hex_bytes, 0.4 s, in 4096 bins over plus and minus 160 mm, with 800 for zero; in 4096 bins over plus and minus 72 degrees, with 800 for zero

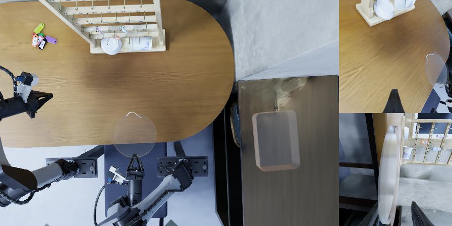R -129 1085 -193, 1 12 99, -3 -99 12, 44. L -420 953 45, 67 68 30, 70 -43 -57, 0. Camera 1104, 1 100 -2, 100 -1 0

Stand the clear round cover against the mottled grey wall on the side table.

80D80388B7FC7FA809880800800800800800800FFF
